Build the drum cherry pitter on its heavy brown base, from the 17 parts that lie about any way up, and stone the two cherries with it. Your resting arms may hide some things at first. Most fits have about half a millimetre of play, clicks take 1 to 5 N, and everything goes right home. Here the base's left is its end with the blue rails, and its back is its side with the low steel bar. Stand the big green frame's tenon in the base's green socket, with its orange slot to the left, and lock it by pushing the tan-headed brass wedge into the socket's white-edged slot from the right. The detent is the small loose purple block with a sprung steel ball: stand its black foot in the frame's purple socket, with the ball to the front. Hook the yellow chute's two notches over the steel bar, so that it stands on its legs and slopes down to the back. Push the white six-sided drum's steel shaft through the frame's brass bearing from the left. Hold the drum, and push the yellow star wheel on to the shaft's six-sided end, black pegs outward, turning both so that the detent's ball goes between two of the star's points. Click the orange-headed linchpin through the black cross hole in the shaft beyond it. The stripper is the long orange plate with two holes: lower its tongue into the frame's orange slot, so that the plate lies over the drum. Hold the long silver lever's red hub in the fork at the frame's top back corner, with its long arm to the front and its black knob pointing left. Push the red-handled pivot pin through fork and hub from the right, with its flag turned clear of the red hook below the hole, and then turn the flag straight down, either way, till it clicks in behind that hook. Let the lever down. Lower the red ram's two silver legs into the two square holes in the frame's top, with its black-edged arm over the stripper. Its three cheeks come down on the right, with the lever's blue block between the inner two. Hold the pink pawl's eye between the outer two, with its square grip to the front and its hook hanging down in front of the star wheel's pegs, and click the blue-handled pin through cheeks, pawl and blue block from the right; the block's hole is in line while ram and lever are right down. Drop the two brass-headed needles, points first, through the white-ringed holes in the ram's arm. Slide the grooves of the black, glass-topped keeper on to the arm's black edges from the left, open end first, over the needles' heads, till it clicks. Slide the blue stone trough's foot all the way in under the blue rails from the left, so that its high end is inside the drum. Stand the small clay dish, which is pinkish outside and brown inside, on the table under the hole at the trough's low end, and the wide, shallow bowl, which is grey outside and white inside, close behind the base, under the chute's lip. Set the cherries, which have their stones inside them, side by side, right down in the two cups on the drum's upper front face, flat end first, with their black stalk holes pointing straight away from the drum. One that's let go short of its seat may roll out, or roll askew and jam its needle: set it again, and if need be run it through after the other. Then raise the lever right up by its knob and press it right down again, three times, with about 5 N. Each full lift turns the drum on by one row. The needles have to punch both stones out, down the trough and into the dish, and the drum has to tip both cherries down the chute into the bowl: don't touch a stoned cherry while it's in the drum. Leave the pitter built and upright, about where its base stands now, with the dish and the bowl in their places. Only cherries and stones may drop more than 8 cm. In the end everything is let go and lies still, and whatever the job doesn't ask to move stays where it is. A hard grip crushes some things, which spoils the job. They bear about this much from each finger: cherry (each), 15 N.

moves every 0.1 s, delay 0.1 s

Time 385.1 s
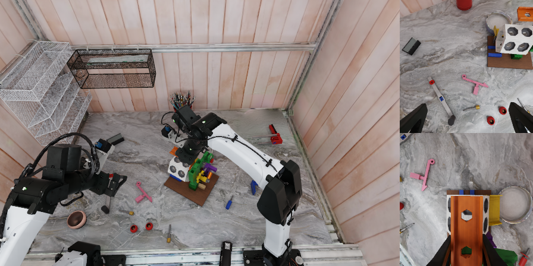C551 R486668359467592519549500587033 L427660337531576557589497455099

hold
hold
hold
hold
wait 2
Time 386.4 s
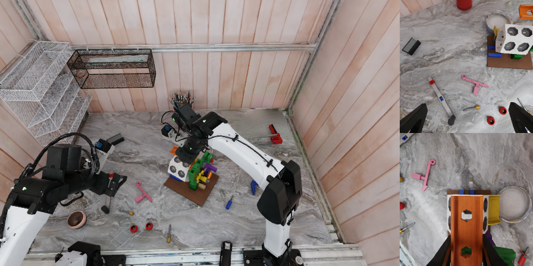C551 R486667359467592519549500587033 L427660337531576557589497455099

R500503501
R500503501
R499503500
R499503500
R500503501
R500503501
R500506502
R500508503501500500490
R500509503
R499509503
R500507502
R500505502
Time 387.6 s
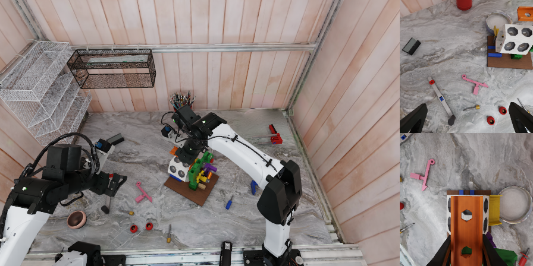C551 R486668359466592519549500587033 L427660337531576557589497455099

R500505501
R500505501
R501505501
R501505501
R500505501
R501505501
R501505501
R501505501
R501505501
R501505501
R501505501
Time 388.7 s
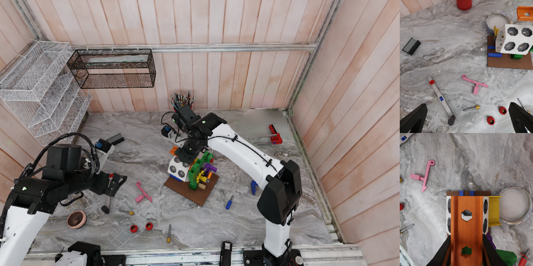C551 R486668359466592519549500587033 L427660337531576557589497455099

R501504501
hold
hold
hold
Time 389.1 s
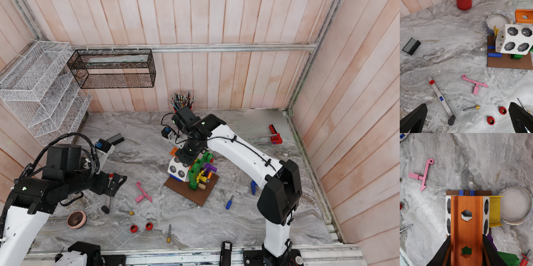C551 R486669359467592519548500588033 L427660337531576557589497455099

hold
R502502499
R502505498500500499490
R502503498
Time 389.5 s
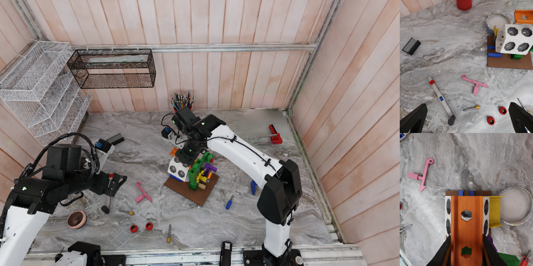C551 R486671360467592519548499587033 L427660337531576557589497455099

R501499497
R502497499
R503497500
R504497501501501500490
R504497502
R504496502
R505496502
R504496502
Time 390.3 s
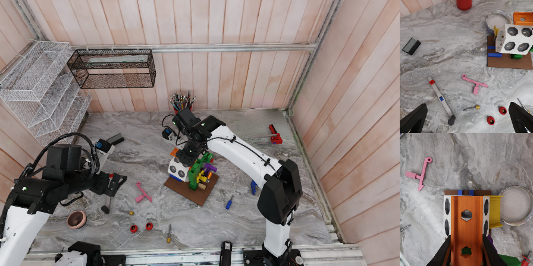C551 R486671360467592519548499588033 L427660337531576557589497455099

R504495501
R502495500
R500495498501500501490
R500498497500500500490
R500501496
R500498498
R500495500501500501490
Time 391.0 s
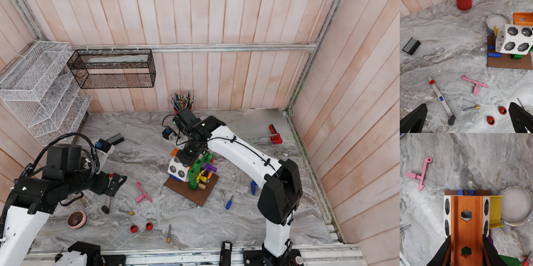C551 R486672360467592519548500588033 L427660337531576557589497455099

R501493500
R500493499
R500493500
R500493500
R500493500
R500493500
R500493500
R500493500
R500493500
R500493500
R500495500
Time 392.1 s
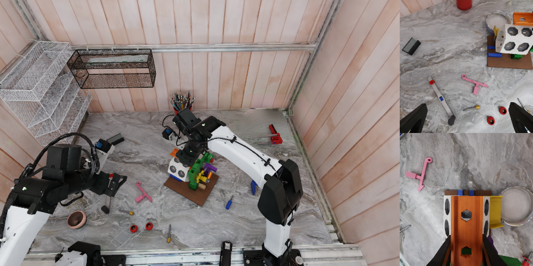C551 R486671360466592519548499588033 L427660337531576557589497455099

R500497500
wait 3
R500504499
R501507499
R501509498
R501512498
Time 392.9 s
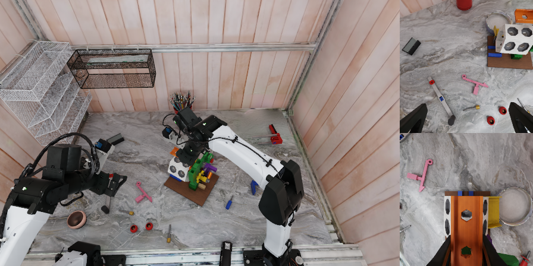C551 R487670360466592520548499588033 L427660337531576557589497455099

R501514499499500499490
R501516499
R501518499
R501519498
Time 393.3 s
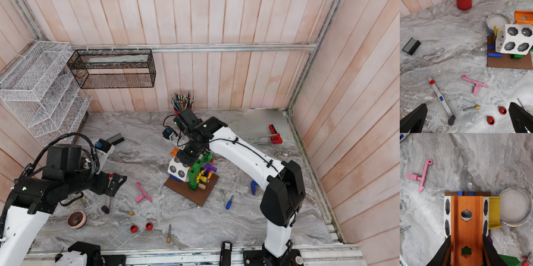C551 R487672360465591520548499588033 L427660337531576557589497455099

R501517499
R501517499
R501517499
R501517499
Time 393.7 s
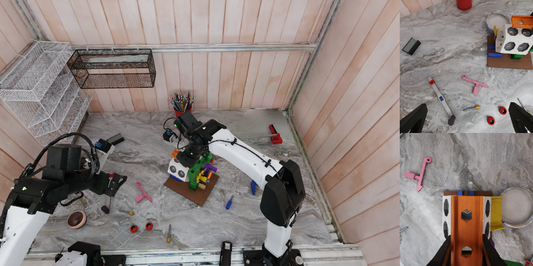C551 R486675360465592520548499588033 L427660337531576557589497455099

R502515498498500498490
R503514497498500497490
R504515496497500497490
R505517495496500496490
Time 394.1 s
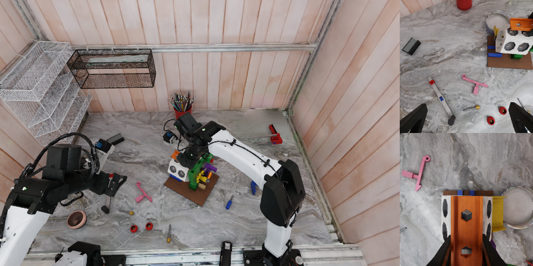C551 R487676359466592520548499588033 L427660337531576557589497455099

R505519494495500496490
R506521494495500495490
R507522493494500494490
R508524492494500494490
R508526491493500493490
R509527490493500493490
R510528490492500492490
R510530489492500492490
R510529489492500492490
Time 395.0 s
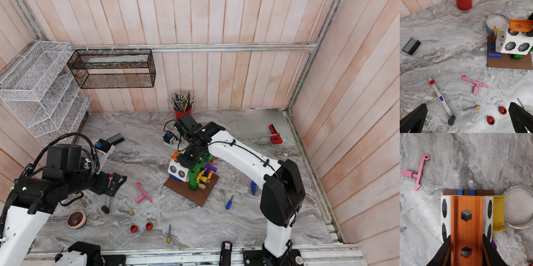C551 R487677359466592520548499588033 L427660337531576557589497455099

R510529489492500492490
R511529489492500492490
R511529489492500492490
R511529489492500492490
R511529489491500492490
R500500500500500500490
R500500500
hold
R501502499
R502501498499500499514 L493507492494507514500
R503501496498500498511 L485514483487515529500
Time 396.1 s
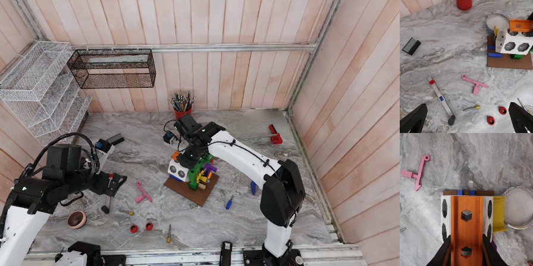C551 R486677359466592520548499588034 L427660336530576557589498455099

R508489492498500498509 L481519479483523539460
R512477490 L481526478480528544460
R518466489500498500500 L480534476478531545460
R523458489501497502500 L479536476478533544481
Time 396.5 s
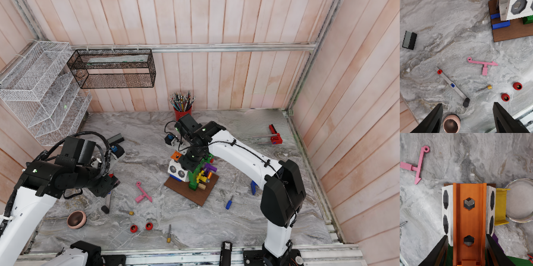C551 R490674357469594517548500588044 L425667333510593535571518432052

R534462493502498503500 L478534479480534542490
R542471496502498504500 L478535482481535540500
R551483502505505506493 L478540483480536539500
R556494505507512509493 L478542484480536538500
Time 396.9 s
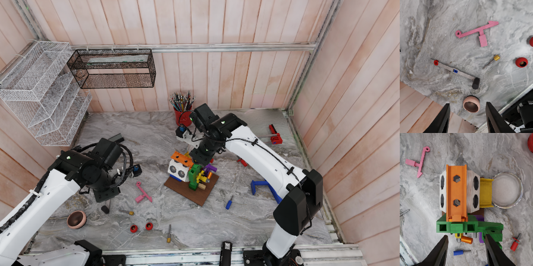C551 R504663357467592522550497586041 L422679329483597518535523409042

R558505508511517510500 L478540486481534535500
R556508515516520512500 L478537489483532532500
R553515521519520512500 L480532492485528527500
R550520526520520511500 L481529494487525523500
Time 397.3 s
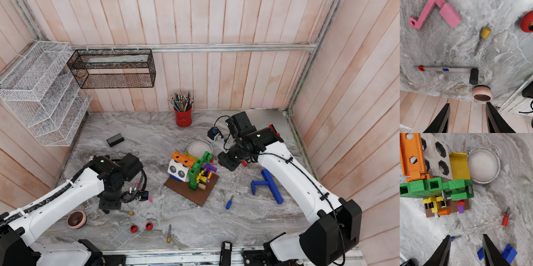C551 R529669355469588537569494572037 L418692325459591509499509400042

R544525530520519509500 L483524497491517516500
R539527532520517507500 L483522498494511510500
R531528532518513505500 L484515498496505506500
R527528531517510504500 L484512496497502505500
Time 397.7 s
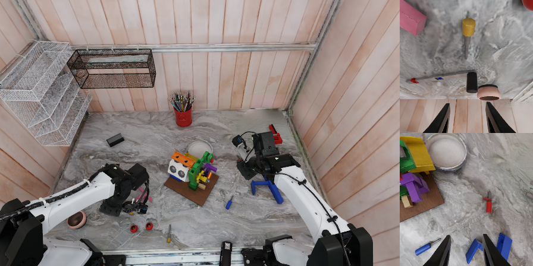C551 R546684358476582552583489555037 L416700325451587509485502401042

R520525530515505503500 L487506495497501505500
R517525529512500502500 L489503494497501505500
R514523529509498502500 L491500494497501504500
R513522528507498502500 L491499494496501505500
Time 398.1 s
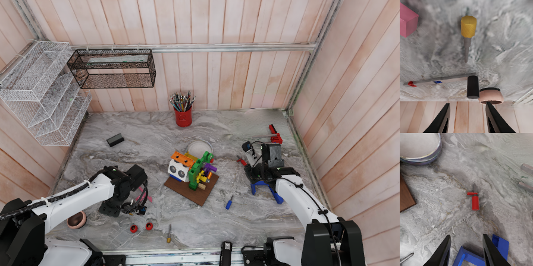C551 R554695362480579558587486548037 L415702326451587510484503401042

R506518527507498502500 L490499493496500505500
R500516526506499502500 L490499492496500505500
R494515521504498502500 L490499492496500505500
R492514516502498502500 L490499492496500505500
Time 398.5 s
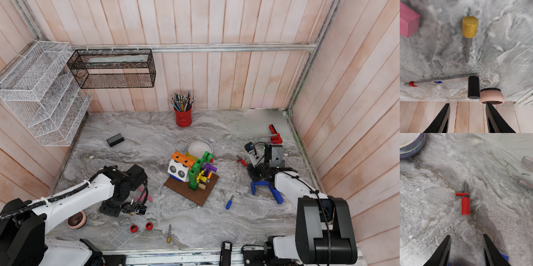C551 R557703368480578559587486548037 L415702326451587510484503401042

R493509511502498502500 L490499492496500505500
R494503509503499502500 L490499492496500505500
R494499507503499502500 L491499492496500505500
R494499506503499502500 L493500493496501504500
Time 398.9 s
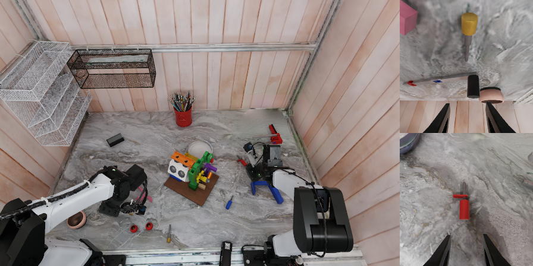C551 R557705369480578559587486548037 L413702325450586509485501401042

R495500505502499502500 L495500495497501503500
R494500505502499502500 L497500496
R494501505502499502500 L497500496
R494501505502499502500 L497500496
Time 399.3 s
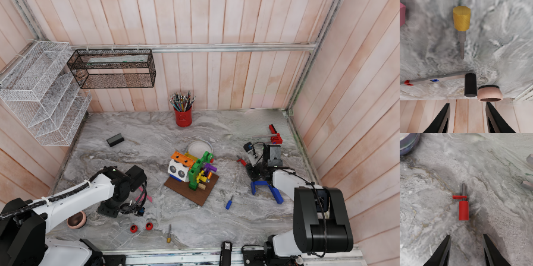C551 R557704369480578559587486548037 L413702325449585508484500401042

R494501505502499502500 L498500496
R494501504 L498500497
R494501504 L498500497
R495502503 L498500497
R496502502 L498500497
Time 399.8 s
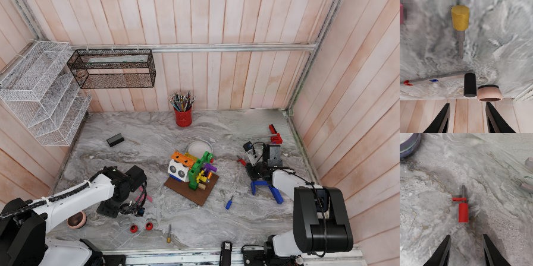C551 R557704370480577560587485548037 L413702325448585508484500401042

R496503502 L498500497
R496503501 L498500497
R496503501 L499500498
R496503501
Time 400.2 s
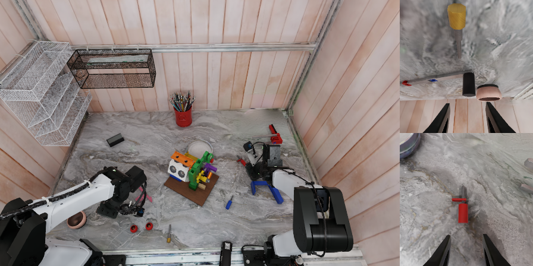C551 R557704370480577560587485548037 L412702324448585508484499401042

R496503501
R496503501
R496502501
R496501501
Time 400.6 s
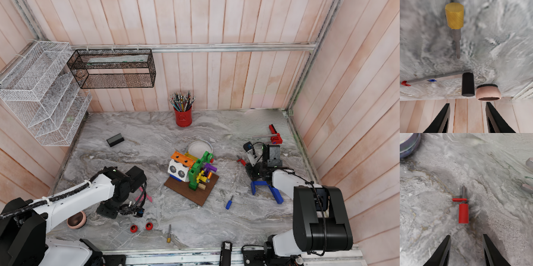C551 R556705370479577560586486548037 L412702324448585507484498401042

R497500501
hold
hold
hold
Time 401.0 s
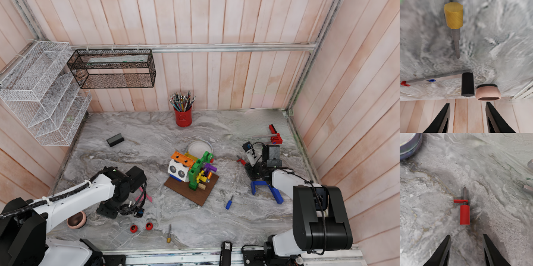C551 R556705371479577561586486548037 L412702324447585507484498401042

R497504507501500501500 L496507503501501499500
R496507513502500502500 L493513506
R496508515 L493516507502502499500
R497506515 L495514509504502498500
R497501516503500501500 L497513510504502498500
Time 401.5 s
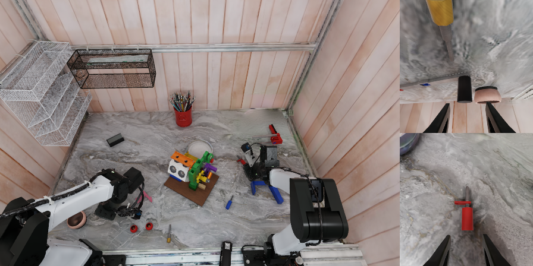C551 R555710372477578559586488549037 L409706323447584506483496402042

R497499515504499501500 L496511509504501498500
R498498515503499501500 L497509509504500498500
R499494514504500501500 L499506508503500498500
R499495513503500500500 L499505506503500498500
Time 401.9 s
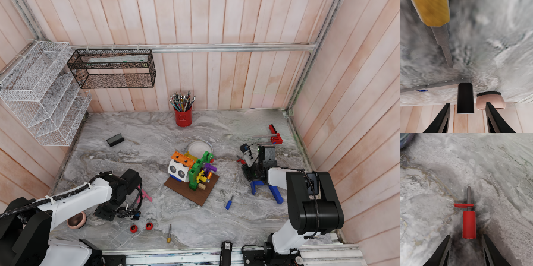C551 R554713374476578558586489549037 L408709324447585507483497402042

R498496512 L498506504502499499500
R498499511501500500500 L496507502
R499498510 L497505503
R500498508 L499504504
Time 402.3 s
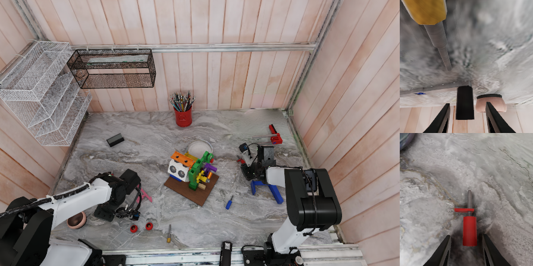C551 R553713375476577559586489550037 L406710324447585506483497401042

R501498506 L500502505
R501498505 L501502504
R501498504 L500501504
R501498504 L500501504
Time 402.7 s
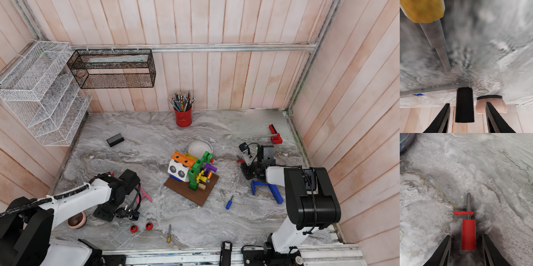C551 R553713376475577559586489550037 L406711324447585507483497401042

R501498504 L501501504
R501498504 L501501504
R501498504 L501501504
R501498504 L501501504
R502498503 L501501504
R502498501 L501501504
R502499500 L501501503
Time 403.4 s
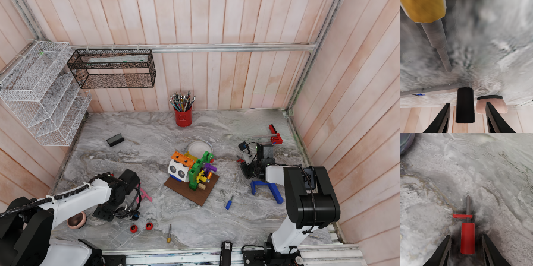C551 R553713377475576560586489550037 L406711324447585507483498401042

R502499500
R502499501
R502499501
R502499501
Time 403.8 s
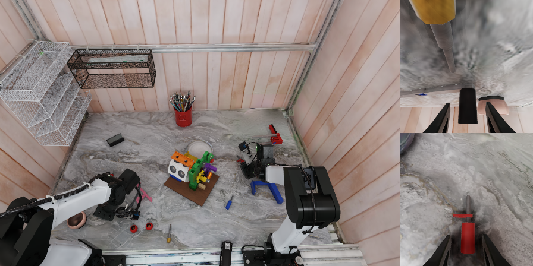C551 R553713377476577559586489550037 L407711325448585508483499401042

R502499501
R502499501
R501499501
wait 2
R501499500500500500468 L500500500500499500466
R500499500500500500468 L500500500500499500466
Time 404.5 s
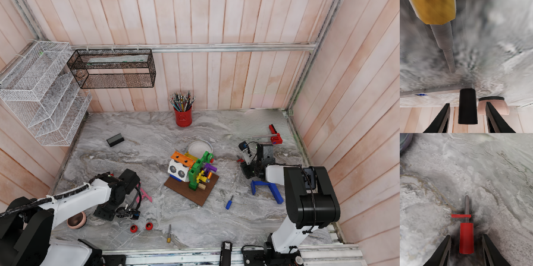C551 R553713377476577559586489549020 L406711325448585508483499401027

R500499500500500500485 L500500500500499500481
R500499500500500500490 L500500500500500500487
R500499500500500500490 L500500500500500500487
R500499500500500500490 L500500500500500500487
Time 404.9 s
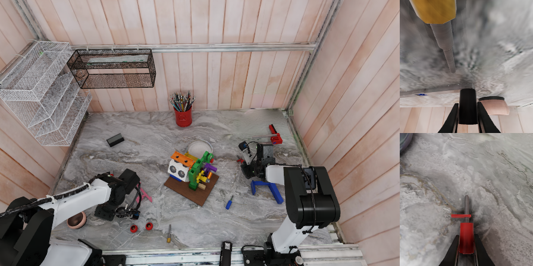C551 R553713377476577559586489549016 L406711325448585508483499401021

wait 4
R500491496498499499490 L500487496497500500490
R500482491496498499490 L500475491495500500490
R496470484496494499490 L509460490494500494490
R492460478498490499490 L518449491495500488490
R486454467502482499490 L533442493495501478490
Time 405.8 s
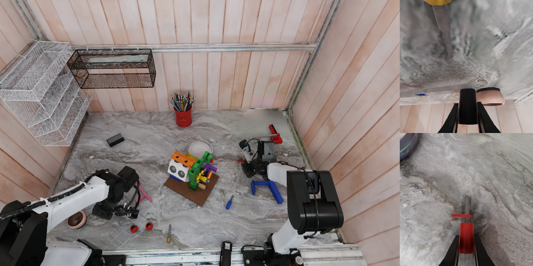C551 R553706375476579556585489551016 L408702325451587506484498401021

R481454456504476499490 L543440492494503472490
R479459450507473499490 L551440492494505466490
R479465447508472499490 L556441492494507463490
R478475447507473498490 L562442494496510459490
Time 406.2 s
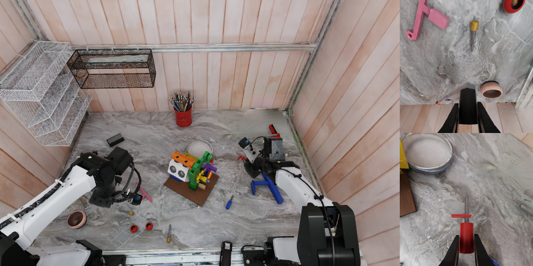C551 R548688364465573559573481566016 L421683328478597509482505402021

R477479450507474498490 L567442497498512456490
R476482458507476498490 L573445500501516451490
R475484463507479498490 L579445503503519448490
R473486472506482499490 L584452505505523445490
